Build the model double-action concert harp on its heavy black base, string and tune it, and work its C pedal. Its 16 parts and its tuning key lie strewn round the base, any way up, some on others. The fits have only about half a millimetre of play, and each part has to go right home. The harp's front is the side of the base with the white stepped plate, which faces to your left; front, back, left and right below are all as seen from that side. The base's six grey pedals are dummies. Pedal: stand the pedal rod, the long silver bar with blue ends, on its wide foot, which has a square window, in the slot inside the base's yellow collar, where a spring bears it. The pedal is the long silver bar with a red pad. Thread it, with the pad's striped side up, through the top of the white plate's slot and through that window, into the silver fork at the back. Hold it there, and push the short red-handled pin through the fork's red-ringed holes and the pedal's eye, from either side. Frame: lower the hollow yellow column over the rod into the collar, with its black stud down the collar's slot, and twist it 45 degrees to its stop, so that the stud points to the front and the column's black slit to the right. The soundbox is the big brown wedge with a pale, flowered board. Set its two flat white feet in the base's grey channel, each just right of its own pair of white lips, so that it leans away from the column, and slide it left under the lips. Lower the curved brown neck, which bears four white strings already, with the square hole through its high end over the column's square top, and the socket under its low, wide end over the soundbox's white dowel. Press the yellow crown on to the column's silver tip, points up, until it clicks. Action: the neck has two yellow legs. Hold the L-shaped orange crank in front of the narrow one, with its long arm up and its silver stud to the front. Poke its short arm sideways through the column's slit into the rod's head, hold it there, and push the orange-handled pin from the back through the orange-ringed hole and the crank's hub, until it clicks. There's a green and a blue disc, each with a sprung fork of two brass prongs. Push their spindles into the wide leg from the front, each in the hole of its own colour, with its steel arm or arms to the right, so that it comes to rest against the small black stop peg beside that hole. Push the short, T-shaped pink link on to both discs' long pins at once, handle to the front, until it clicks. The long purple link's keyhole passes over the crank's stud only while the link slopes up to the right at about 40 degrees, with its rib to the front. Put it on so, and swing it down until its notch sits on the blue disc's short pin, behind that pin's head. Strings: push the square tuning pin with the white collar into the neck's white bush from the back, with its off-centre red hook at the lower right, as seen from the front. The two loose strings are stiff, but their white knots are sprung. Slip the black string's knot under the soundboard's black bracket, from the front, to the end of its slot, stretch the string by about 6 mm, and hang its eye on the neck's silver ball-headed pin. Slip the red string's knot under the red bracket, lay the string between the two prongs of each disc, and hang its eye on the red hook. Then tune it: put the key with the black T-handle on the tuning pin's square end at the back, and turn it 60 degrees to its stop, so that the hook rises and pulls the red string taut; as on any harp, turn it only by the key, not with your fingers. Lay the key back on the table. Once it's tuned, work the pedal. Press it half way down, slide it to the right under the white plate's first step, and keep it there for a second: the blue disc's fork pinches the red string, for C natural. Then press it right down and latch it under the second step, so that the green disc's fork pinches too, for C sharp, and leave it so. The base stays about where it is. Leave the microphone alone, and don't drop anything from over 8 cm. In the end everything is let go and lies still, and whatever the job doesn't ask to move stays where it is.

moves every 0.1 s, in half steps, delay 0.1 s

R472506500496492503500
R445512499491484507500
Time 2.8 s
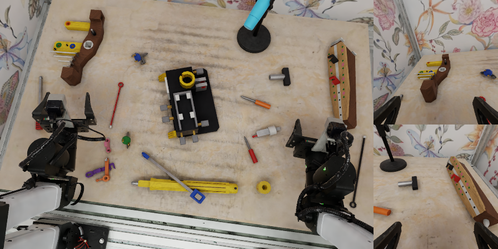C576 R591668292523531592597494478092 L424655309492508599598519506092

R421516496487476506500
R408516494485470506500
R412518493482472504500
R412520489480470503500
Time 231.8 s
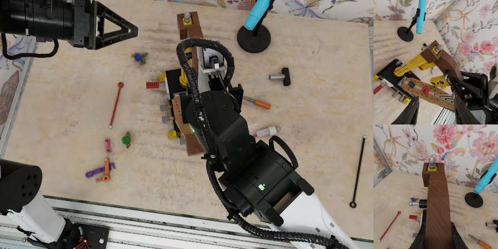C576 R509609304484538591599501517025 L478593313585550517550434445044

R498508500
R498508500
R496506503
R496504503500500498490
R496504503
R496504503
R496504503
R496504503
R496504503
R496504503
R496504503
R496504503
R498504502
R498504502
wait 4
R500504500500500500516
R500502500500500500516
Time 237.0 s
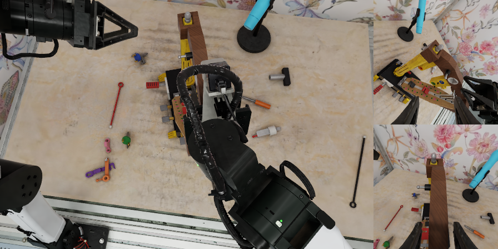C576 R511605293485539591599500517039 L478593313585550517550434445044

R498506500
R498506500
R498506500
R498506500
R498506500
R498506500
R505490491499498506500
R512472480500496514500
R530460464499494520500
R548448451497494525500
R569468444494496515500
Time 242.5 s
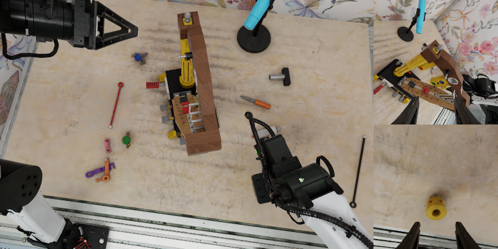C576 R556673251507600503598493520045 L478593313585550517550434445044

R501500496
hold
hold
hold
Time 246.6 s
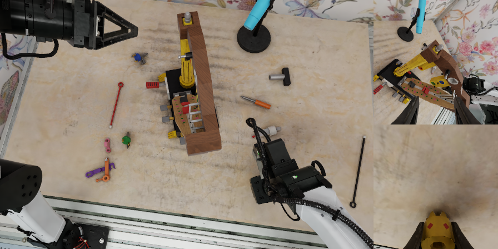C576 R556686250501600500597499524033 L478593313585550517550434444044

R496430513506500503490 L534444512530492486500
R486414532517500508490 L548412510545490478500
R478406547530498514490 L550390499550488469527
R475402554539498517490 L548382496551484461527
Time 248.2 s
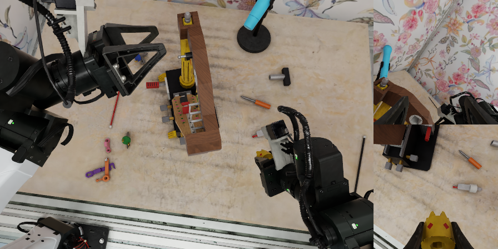C576 R547648268474582551592506538033 L492580300592484535520442421071

R460388566567478517490 L496440422522510439500
R460390564567478515490 L497444418520512441500
R460390560569476515490 L504448423518512451500
R459386558569476515490 L509454434515512462500
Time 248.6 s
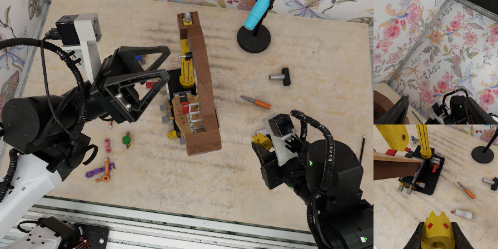C576 R542637275463565567588501548033 L495579290588462527501443418071

R457380554571476515490 L503462459510506472500
R456374550573478517490 L498476482506500481500
R453370544573478517490 L494490499500498488500
R453368541573476515490 L496494503497498492500
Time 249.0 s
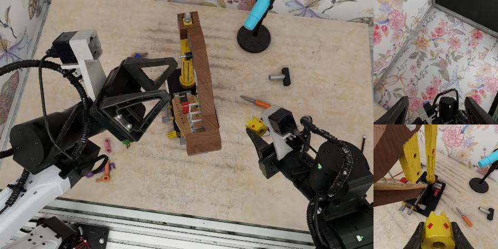C576 R537626282453545576583493555033 L497575283584450520491450414071

R452364537573476515490 L498498502497498494500
R452370531570476513490 L498500502495498495500
R453378522564480512490
R453382514562480512490
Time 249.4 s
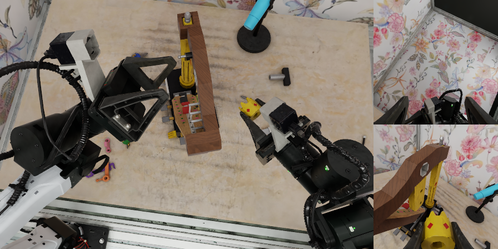C576 R532614288443522579578483560033 L496574283583448521490449414071

R457388510556482511490
R463390507554484509490
R464392503551486507490
R466386500553486507490
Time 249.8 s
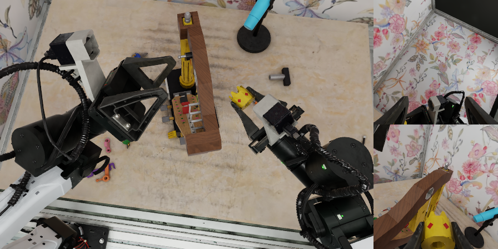C576 R525606291436507577573474563033 L496574283582447522490449415071

R466384499553488507490
R465386497553488507490
R465392493553488507490
R467394492553488507490
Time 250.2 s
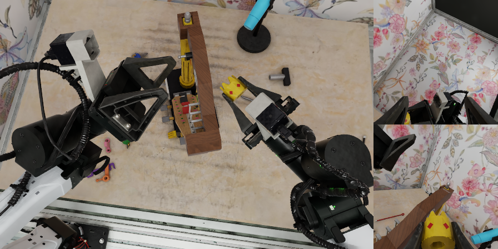C576 R521599292432496573570465563033 L496574283582447522490449415071

R468394490555488507490
R466390486559490506490
R463384481564490508490
R461382477568488509490
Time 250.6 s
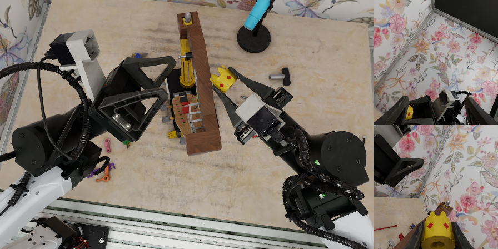C576 R516592293428484567566455560033 L496574283582447522490448415071

R464382474570490511490
R470388472566492511490
R476398469560492512490
R484406468554494513490
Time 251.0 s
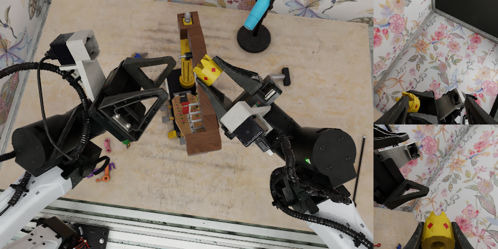C576 R509583292424469557563442553034 L496574283582447522490448415071

R488414469548496512490
R490426471542496511490
R492432471538496511490
R495440474532498510490
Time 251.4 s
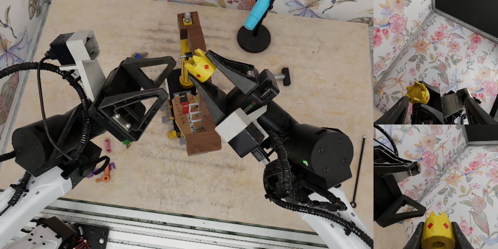C576 R506576290423459549562436544034 L496574283582447522490448415071

R495444476530498510490
R493444477530498510490
R493446479530498510490
R495452480525498509490
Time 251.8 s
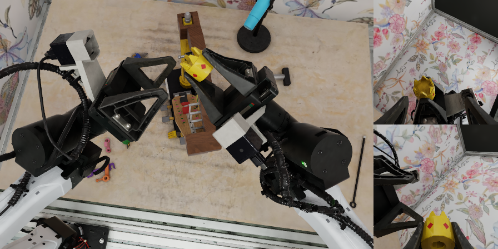C576 R505574289423455545563433541034 L496574283582447522490448415071

R500458482519500510490
R502460482517500508490
R502462484515500508490
R502464486515500508490
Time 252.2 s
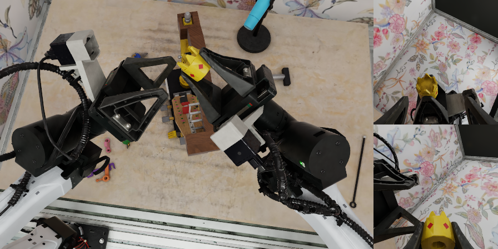C576 R504572289423453542563432539034 L496574283582447522490449415071

R504464485515500508490
R502470488511500507490
R503484494507502505490
R500494498
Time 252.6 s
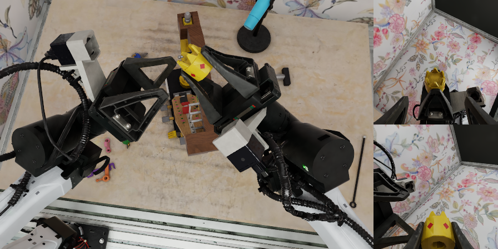C576 R504568287424448539564432535034 L496574283582447522490449415071

hold
R503502506
R503504508
R501504506
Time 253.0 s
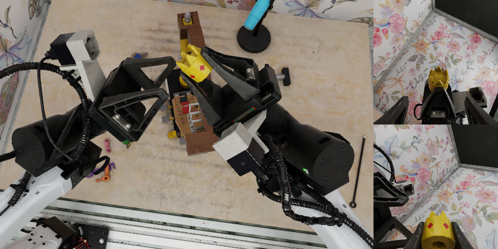C576 R504567286425447538565432534034 L496574283582447522490449415071

R501504506
R501504504
R500504502
hold
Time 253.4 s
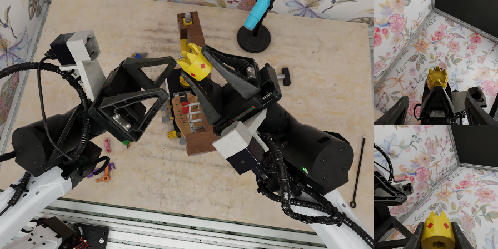C576 R504567287425447539566432533034 L496574283582447522490448415071

R500504502
hold
L506492501502500502500
L512486502
L517480504
L519472506506498499500
L517468506508498497500
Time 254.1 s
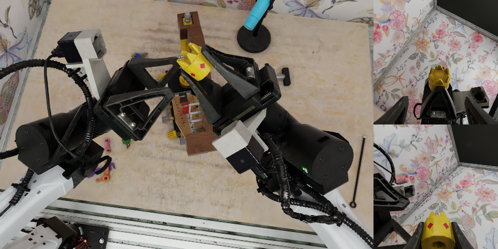C576 R504568287425447540566432534034 L498575283583449522489447416071

L517470506508496497500
L515470508506496497500
L513468508506494497500
L511466511505494495500
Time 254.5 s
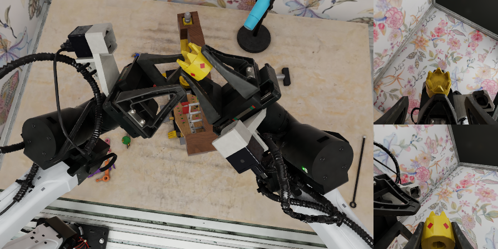C576 R504568287425447540566432534034 L502573284584450520488447416071

L511468511505492495500
L511470511503492496500
L511470511503492496500
L505472509505494495500
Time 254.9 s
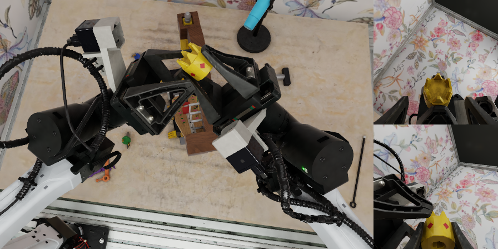C576 R504568287425447540566432534034 L505571284584450520489448416071

L499476508505494495500
L495480509503494496500
L495478505505494495500
L495478505505494495500
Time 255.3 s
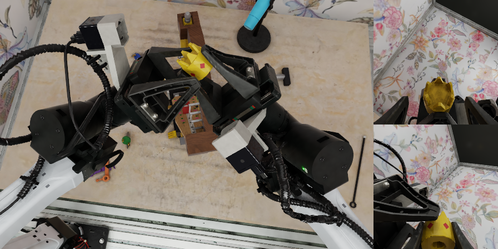C576 R504568287425447540566432534034 L506571285584450520489447416071

L495478505505494495500
L495480505505494495500
L497488504
L498496502
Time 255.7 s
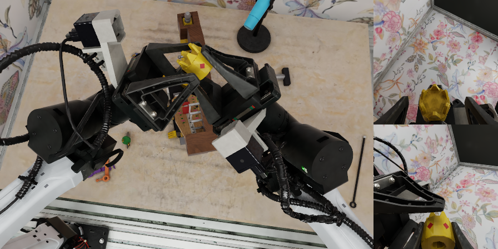C576 R504568287425447540565432534034 L505568285583448521489449414071

hold
hold
hold
hold
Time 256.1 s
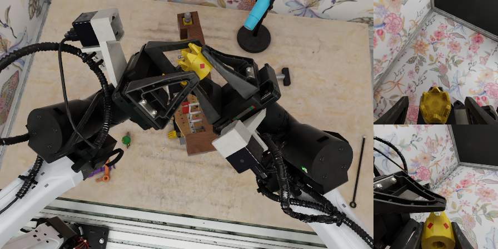C576 R504568287425447540565432534034 L505568286582448521490450414071

L500500498500500500460
L500500498500500500460
L498500498500500500460
L500498498500502500466
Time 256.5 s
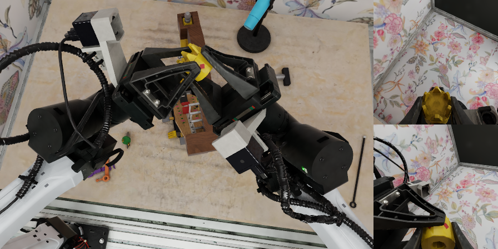C576 R504568287425447539565432534034 L505568286582448522490449414034

L500498498500502500467
L500498498500502500467
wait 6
R500500500500500500514
R500500500500500500512
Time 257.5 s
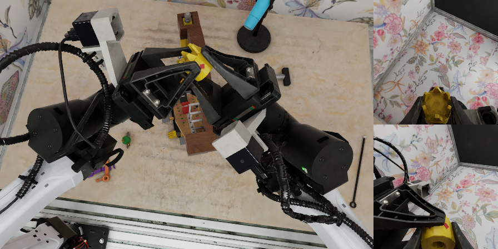C576 R504568287425447539565432534034 L505568286582448522490449414034

R500500500500500500511
hold
hold
hold
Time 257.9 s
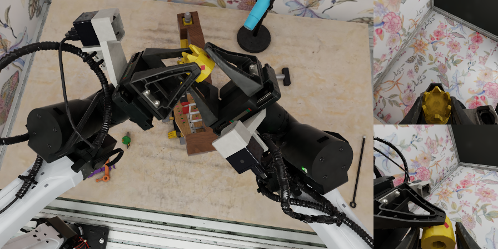C576 R504568287425447539565432534045 L506568285583448521489449414034

R510504499
R520510495
R527516488
R532510480
R529506478
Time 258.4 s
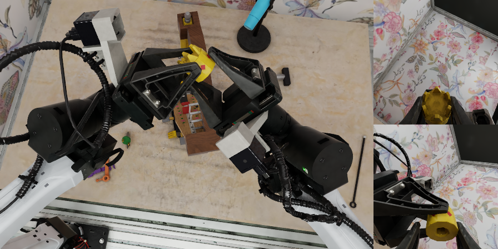C576 R506571287425449541565432535045 L506568286583448521490449415034

R523498477
R519492477506498501500
R517490476506498501500
R517492476506498501500
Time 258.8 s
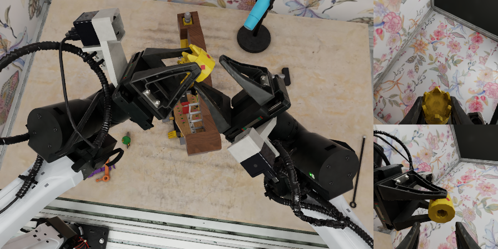C576 R510574286425449542565433535045 L506568285583448521490449414034

R517494478506496503500
R517496480506496503500
R514494482506498503500
R508490483506498501500
